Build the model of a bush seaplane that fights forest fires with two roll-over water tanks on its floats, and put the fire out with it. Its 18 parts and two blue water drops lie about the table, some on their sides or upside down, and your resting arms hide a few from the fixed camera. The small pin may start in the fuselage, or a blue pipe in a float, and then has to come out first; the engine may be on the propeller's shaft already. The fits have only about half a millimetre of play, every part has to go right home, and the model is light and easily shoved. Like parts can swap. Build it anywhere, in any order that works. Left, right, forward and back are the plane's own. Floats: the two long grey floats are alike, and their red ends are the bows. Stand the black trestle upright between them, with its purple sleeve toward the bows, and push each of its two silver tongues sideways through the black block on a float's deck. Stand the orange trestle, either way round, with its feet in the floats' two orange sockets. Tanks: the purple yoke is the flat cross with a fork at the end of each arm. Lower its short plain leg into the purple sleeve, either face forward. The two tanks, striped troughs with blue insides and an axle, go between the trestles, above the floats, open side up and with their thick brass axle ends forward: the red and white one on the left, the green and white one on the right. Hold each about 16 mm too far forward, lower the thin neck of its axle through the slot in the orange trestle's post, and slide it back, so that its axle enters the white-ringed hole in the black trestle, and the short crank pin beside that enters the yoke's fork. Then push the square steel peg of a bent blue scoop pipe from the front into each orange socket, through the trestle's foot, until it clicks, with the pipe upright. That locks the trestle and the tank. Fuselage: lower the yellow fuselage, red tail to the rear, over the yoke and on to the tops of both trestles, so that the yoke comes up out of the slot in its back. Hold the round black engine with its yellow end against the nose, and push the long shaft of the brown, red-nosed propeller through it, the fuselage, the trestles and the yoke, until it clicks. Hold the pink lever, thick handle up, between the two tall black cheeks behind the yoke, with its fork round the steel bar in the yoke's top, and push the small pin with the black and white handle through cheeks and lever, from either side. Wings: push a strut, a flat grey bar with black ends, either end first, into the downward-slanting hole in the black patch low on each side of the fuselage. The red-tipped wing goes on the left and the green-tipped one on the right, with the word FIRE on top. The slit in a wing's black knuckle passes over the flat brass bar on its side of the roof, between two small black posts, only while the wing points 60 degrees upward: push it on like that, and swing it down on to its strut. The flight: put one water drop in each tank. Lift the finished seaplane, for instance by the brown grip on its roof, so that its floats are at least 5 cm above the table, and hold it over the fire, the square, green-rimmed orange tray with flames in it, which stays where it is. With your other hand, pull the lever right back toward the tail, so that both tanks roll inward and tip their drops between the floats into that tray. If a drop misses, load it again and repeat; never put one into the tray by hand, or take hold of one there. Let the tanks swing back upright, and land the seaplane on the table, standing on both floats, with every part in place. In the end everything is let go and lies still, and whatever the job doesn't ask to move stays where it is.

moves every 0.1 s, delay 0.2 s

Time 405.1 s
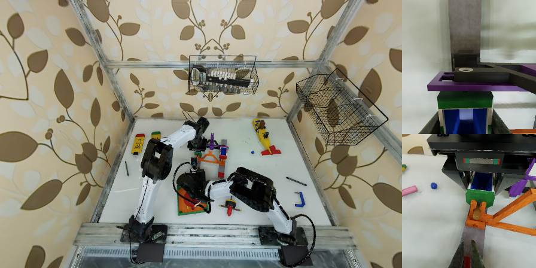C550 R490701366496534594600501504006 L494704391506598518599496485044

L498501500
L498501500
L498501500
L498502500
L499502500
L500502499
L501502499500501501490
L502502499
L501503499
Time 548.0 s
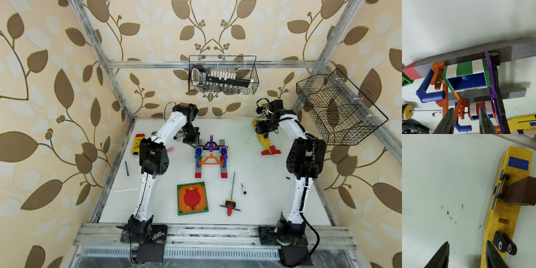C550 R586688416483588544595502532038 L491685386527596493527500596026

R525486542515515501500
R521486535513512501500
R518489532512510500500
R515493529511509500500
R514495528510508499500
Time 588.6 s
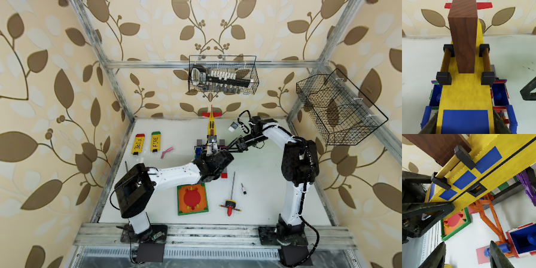C550 R531675373411542485518565573046 L511672370502546589600501498045

L502502500
L501502500
L502502500
L501502500
L502502500
L501502500
L502503499
L502505499
L503507499
L504509498
L504509498
L504508498
L504507498
L504507498
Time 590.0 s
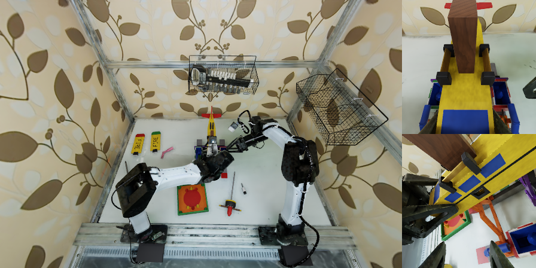C550 R531675373411542485518565573046 L511674370501547588600502498045

L504507498
L504507498
L504507498
L504507498
L504506498
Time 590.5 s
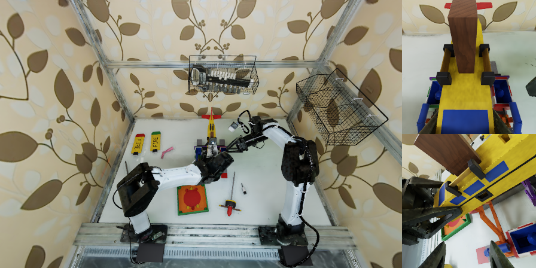C550 R531675373411542485518565573046 L511677370501547588600502498045

L504506498
L503504498
L503503498
L503502498
L503502497
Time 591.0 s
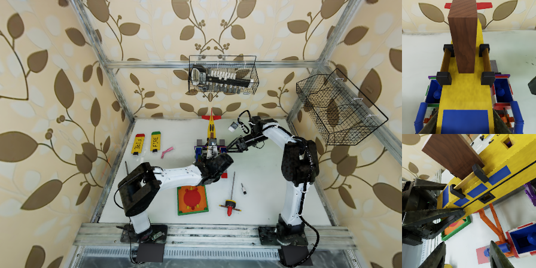C550 R531675373411542485518565573046 L511678370501547588600502498045

L503502497
L503502498
L503502498
L503502498
L503502498
L503502497
L503502498
L502502498
L501502499
L501502499
L501502499
L502502499
L502502499
L501501499
L501501499
L501501499
L501501499
L502502499
L501504499
L501506500
L500509500
L500510501
L500510501500500499490
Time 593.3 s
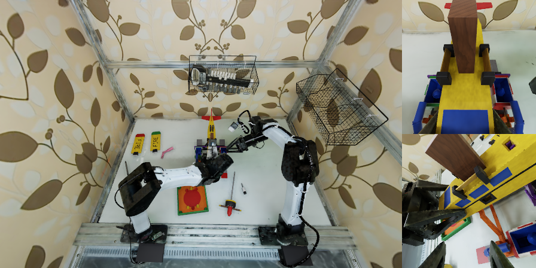C550 R531675373411542485519565573046 L511679370502547588600501498045

L501509501
L501508500
L501506500
L501505501
L501505501
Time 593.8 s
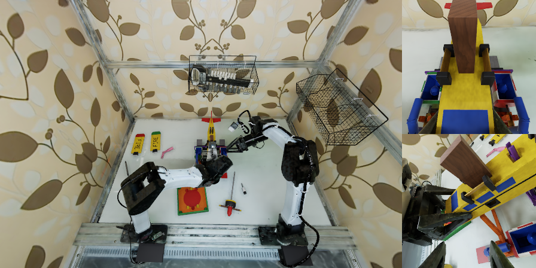C550 R531675373411542485519565573046 L511683370502547588600501498045

L501506501
L501505501
L501505501500500500490
L501503500
L500503500
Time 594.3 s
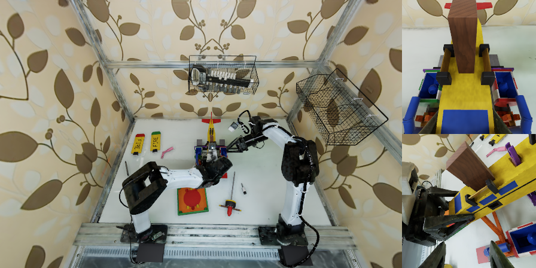C550 R531675373411542485519565573046 L511685370502547588600501498045

L500504500
L500504500
L500504500
L500504500
L500503500
L500503500
L500503500
L500503500
L500503500
L500503500
L500503500
L500503500499500501514
L500503500499500501509
L500502496498500501508
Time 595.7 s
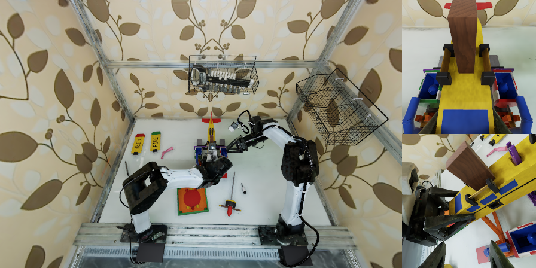C550 R531675373411542485519565573046 L511685370502546589600500498045

L499500492
L498495484
L496491478
L495490479498499503500
L493486479
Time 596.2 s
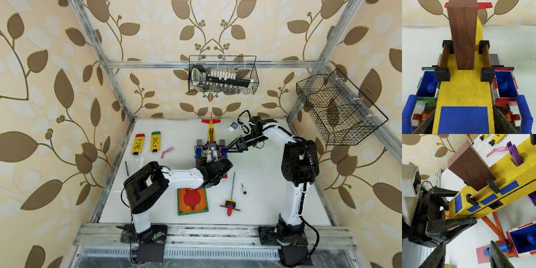C550 R531675373411542485519565573046 L512686369502547588600500498053

L492484482
L493482482
L493481484
L493481486
L494483490
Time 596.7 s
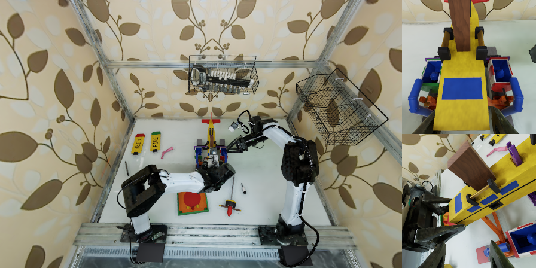C550 R531675373411542485519565573046 L512685363501549587600502498053

L496482489501500500500
L498480488
L498479489
L496482492
L495484496
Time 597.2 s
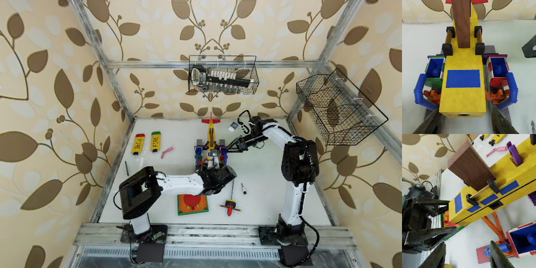C550 R531675373411542485519565573046 L512683359501549587600501498053

L495485497
L496484497
L496484497
L496484497
L496484497
L497484497
L498485498
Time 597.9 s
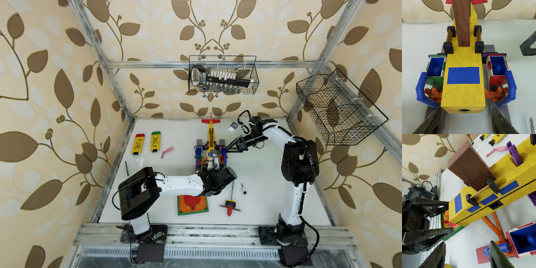C550 R531675373411542485519565573046 L511683358501549587600502498053

L498489498
L498491498
L498491498
L498491498
L498490498
L498490498
L499491499
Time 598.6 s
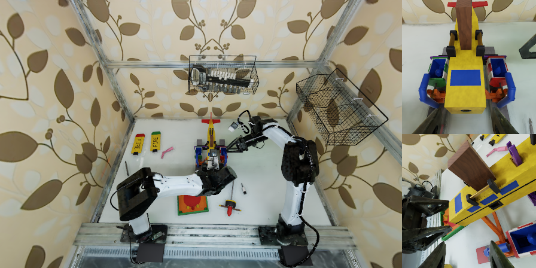C550 R531675373411542485519565573046 L511681358501548588600502498053

L500492499
L499493499
L499494499
L500494499
L499494499
L499494499
L499494499
L499494499
L499494499
L500494499
L500495499
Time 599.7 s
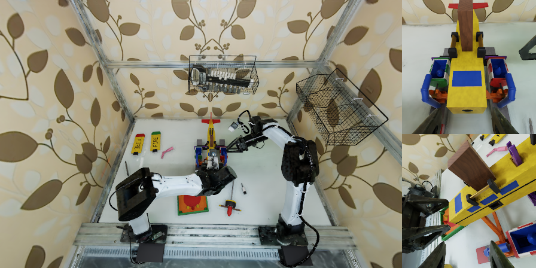C550 R531675373411542485519565573046 L511680358501548588600502498053

L500498500
hold
hold
L501503492499500500500
L502506484498501500500
L506510471497502500500
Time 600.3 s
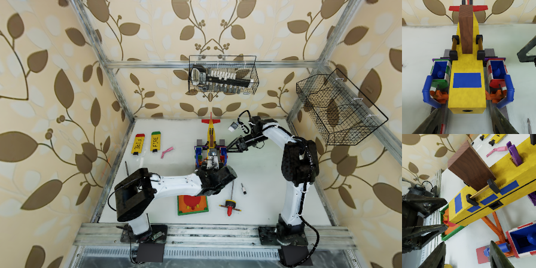C550 R531675373411542485519565573046 L511679358501548588600501498053

L507513463496503500500
L505514463495502501500
L504516463495502501500
L504516463495501502500
L506516460495502502500
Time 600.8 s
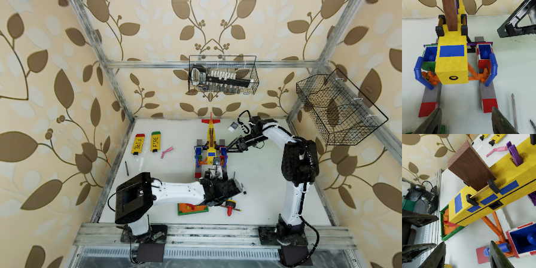C550 R531675373411542485519565573046 L515682345507551586600500492053

L503514472496501502500
L502519473495501504495
L503523470495501505495
L507524463494502505500
L505522469495502505500
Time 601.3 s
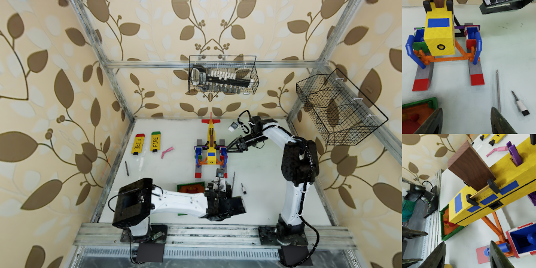C550 R531675373411542485519565573046 L519683332512554583599497488050

L503522471495502505500
L504523469494502505500
L507525462493503506500
L505523468494503506500
L504525470494503506500
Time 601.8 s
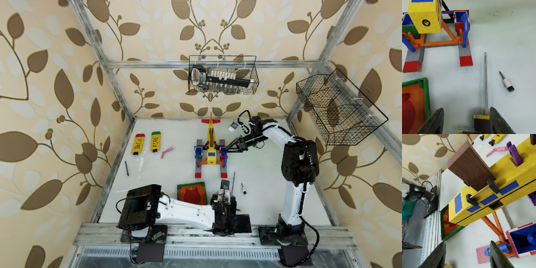C550 R531675373411542485519565573046 L524686319517557580598496483049

L502526473494502506500
L505527472494503506500
L503525474495503506500
L502527482496502506500
L500528490496501506500
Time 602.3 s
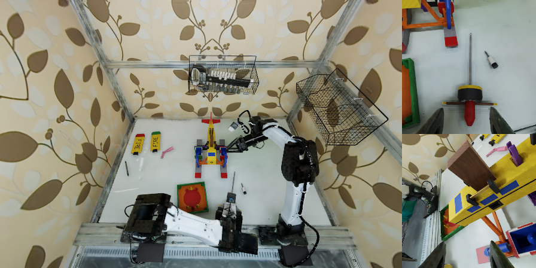C550 R531675373411542485519565573046 L529690307522561577597494477049

L500529493497501506500
L500527494497501505500
L500524494497501505500
L498524497497501505500
L496524500498501506500
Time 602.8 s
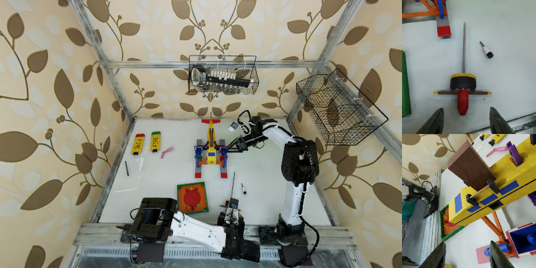C550 R531675373411542485519565573046 L531694303523562575597494476049

L494525502498500506500
L492527503499500508500
L490526502499501509500
L489525502499501509500
L489522502499501509500
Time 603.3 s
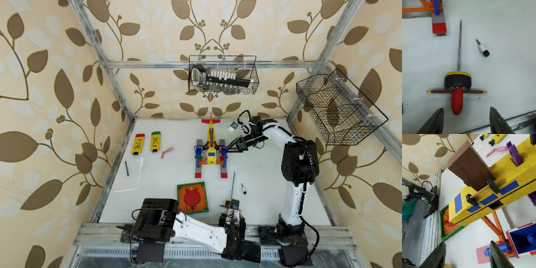C550 R531675373411542485519565573046 L533696303524562575597492475049

L490521502499501509500
L490520502499500509500
L490520502499500509500
L490520502499500509500
L490520502499500508500
L490519502499500508500
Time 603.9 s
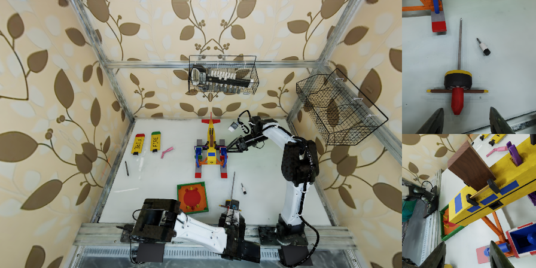C550 R531675373411542485519565573046 L533697303524562575597492475049

L490517502499500507500
L491514502499500507500
L491514502499500507500
L491514502499500507500
L491514502499500506500
L491513502499500506500
L491512502499500506500
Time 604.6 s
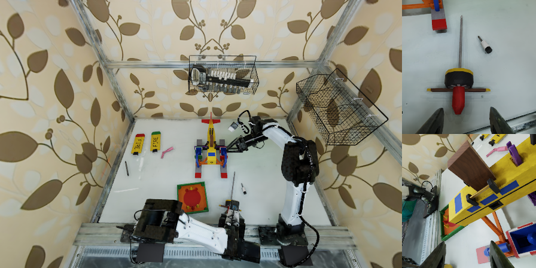C550 R531675373411542485519565573046 L532698302523563575597494475049

L492510502499500505500
L492510502499500505500
L493509502500500505500
L493509502500500505500
L493509502500500505500
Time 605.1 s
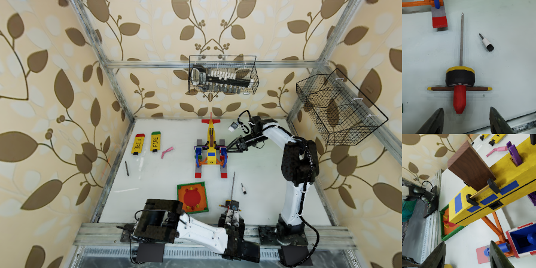C550 R531675373411542485519565573046 L532699302522563574597495475049

L493509502500500505500
L493509502500500504500
L494508502500500504500
L494508502500500504500
L494508502500500504500
L494508502500500504500
L494508502500500504500
L494508502500500504500
L495506501499501503500
L497503500
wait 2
L502498500
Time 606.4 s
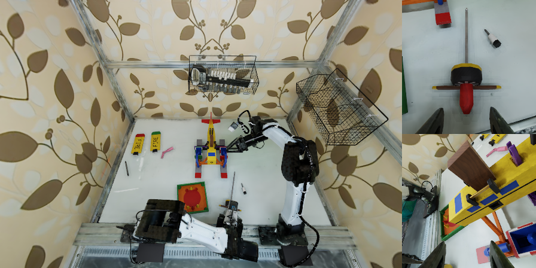C550 R531675373411542485519565573046 L530702303519564574597500475049

L502498500
L502498500
L502498500
L502498499
L501498500
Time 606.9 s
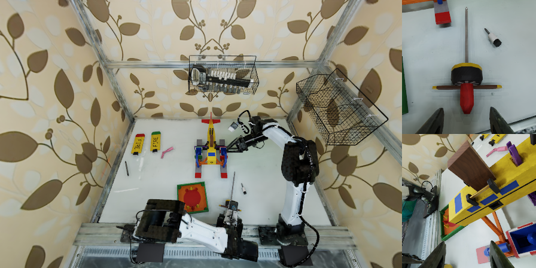C550 R531675373411542485519565573046 L530702303519565574597500475049

L501498500
L501498500
L501497500
L501497500
L502500501500499498500
L503503503
L504510506501499497500
L503516508
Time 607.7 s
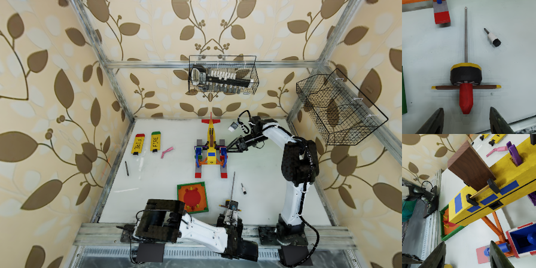C550 R531675373411542485519565573046 L530702303520565574597499475049

L502516506
L503515505
L505511504
L504511505502500499500
L503509505
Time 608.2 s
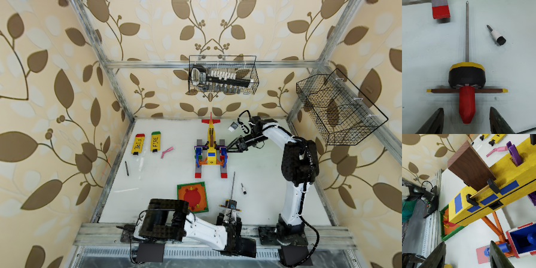C550 R531675373411542485519565573046 L530707305520565574597498476049

L502508504
L501508504
L501508505
L500508505
L500507505502500501500
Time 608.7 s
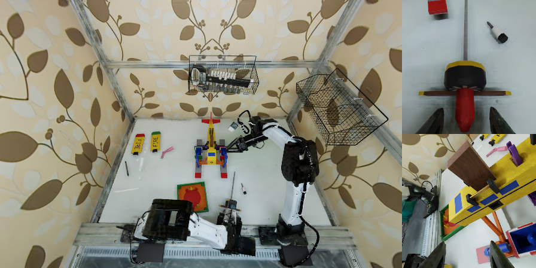C550 R531675373411542485519565573046 L531711307520564574597498475049

L500504503
L501503502
L501501502
L500501502
L500501502
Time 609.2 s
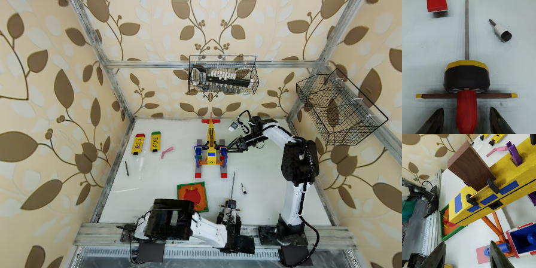C550 R531675373411542485519565573046 L531712308520564574597498475049

hold
hold
hold
hold
hold
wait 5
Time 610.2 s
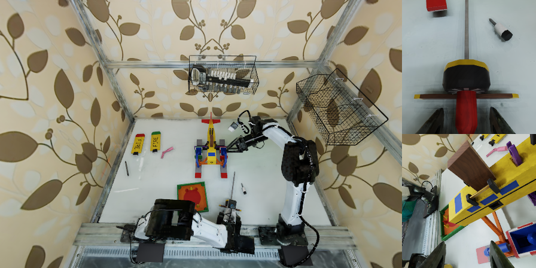C550 R531675373411542485519565573046 L531713308520564574597499475049

hold
L500500500500500500460
L500500500500500500460
L500500500500500500472
L500500500500500500481
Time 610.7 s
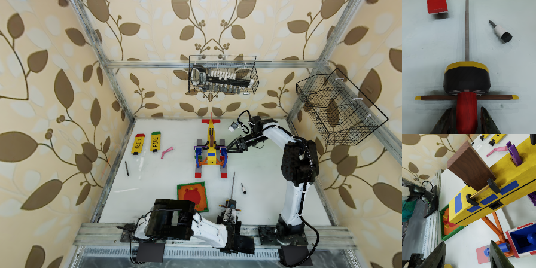C550 R531675373411542485519565573046 L531713308520563575597499475020

L500500499500500500481
L500500499500500500481
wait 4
L499498499
L498495499
L494486496500499501490
L491478493500498501490
L486467488499496499490
L485457484498495495490
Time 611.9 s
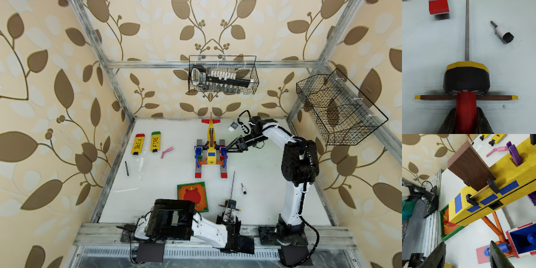C550 R531675373411542485519565573046 L530712308518563576597501476020

R500500501 L484451482498493491490
R500500502501500500500 L480451484498491489490
R500501501505500500500 L474456486498489490490
R501502500509500500500 L470459487498489491490
R502505494515500500500 L469460487498489491490
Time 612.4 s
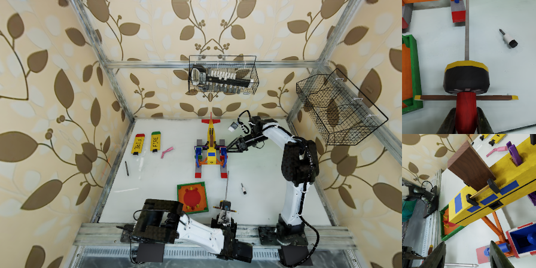C550 R531675373411542485518565574046 L522702303515563576598498482020

R503503490522501500500 L468461487498489490490
R504499487528501500500 L472466491498491491490
R504497488532501500500 L476471494498492493490
R503499490533501499500 L483481501498494495490
R503502490533501499500 L488488506498496497490
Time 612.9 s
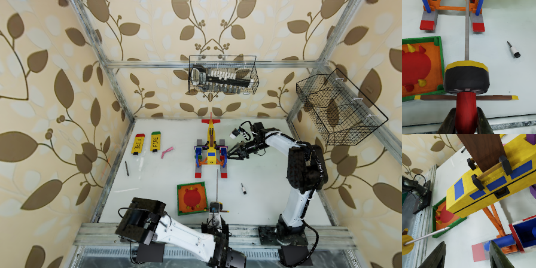C550 R532680365410544493518551584046 L513690299513562577599487493020

R503503491534501499500 L491492507498497498490
R504502492533501499500 L493493506498498499490
R503498499527500499500 L495493505498499498490
R502496502524500499500 L496493502498499498490
R501496502521500499500 L497492501
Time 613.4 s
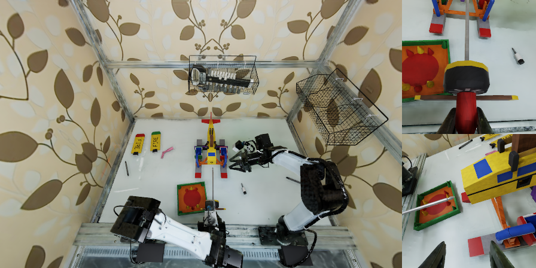C550 R534684356411545506519525595046 L510689301511562578599486497020

R502499497518501499500 L498491500498500498490
R502498498516501499500 L498492500
R501496502513501500500 L498492500
R501496502511501500500 L498492500
R501497500509501499500 L498492500
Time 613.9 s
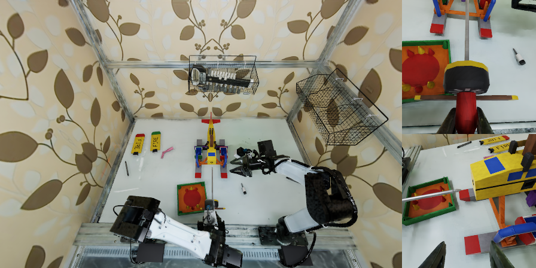C550 R534686353411544512519510598046 L510689301511562578599486497020

R502498497508501499500 L497492500
R501497498508501499500 L497493500
R501496501507501499500 L497496500
R501495503506500499500 L497499500
R501495504506501499500 L497500500
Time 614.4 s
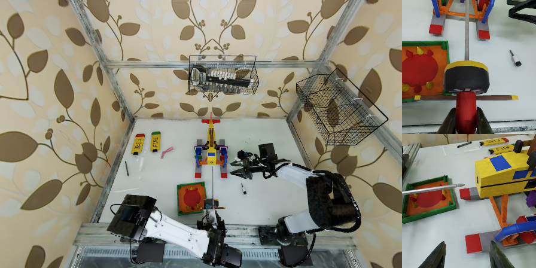C550 R535687351411543514519507598046 L510687301513562577599483497020

R501495504506501499500 L497500500
R501495504505501499500 L497500500
R501495504505501499500 L497500500
R501495504505501499500 L497500500
R501495504505501499500 L497500500
R501495504505501499500 L497499500
R501495504505501499500 L498499500
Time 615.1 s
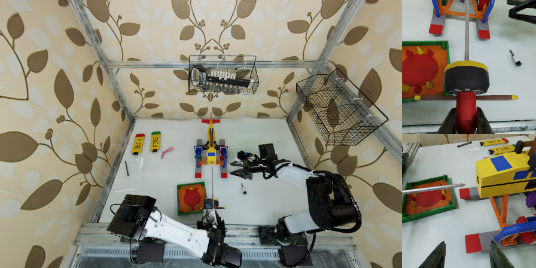C550 R535687351411543514519506598046 L510688301513563577599484497020

R500495503504500500500
R500497502503500500500
hold
hold
hold
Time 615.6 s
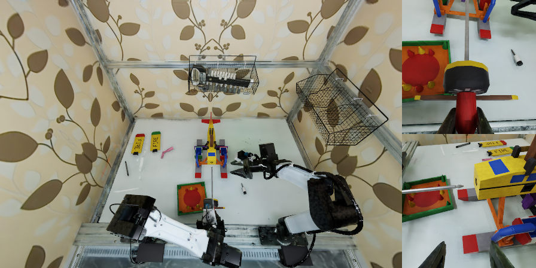C550 R535686352411543516519502598046 L510687301512563576599484497020

L500499502
L501498503
L502498505501499500490
L503497506
L503498506
L504498506
L505498505
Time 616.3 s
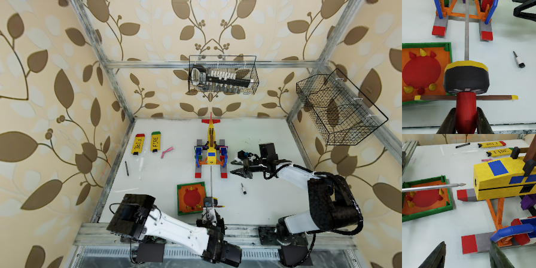C550 R535685352411543516519502598046 L509687302511563577599486498020

L505498505
L505498504501500497490
L504498504501500497490
L504498503501500497490
L504498502501501497490
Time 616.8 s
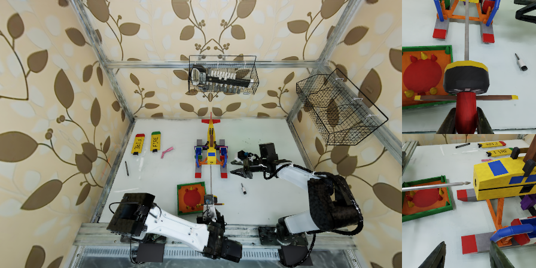C550 R535685352411543517519502598046 L509687305509563577599487499020

L504498501501501497490
L504499500501501497490
L505499500501500497490
L505499500501500497490
L505499500501500497490
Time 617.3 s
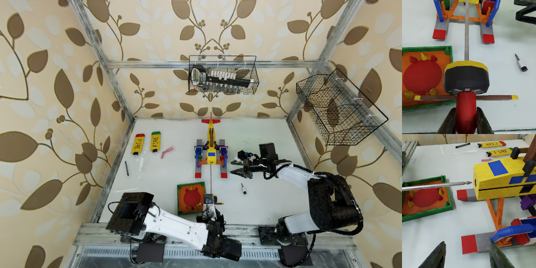C550 R535685352411543516519502598046 L509687305510564577599487498020

L505499500501500497490
L505499500501500497490
L505499500501500497490
L504499500
L503499501
L502499501
L501499501
L501499501
hold
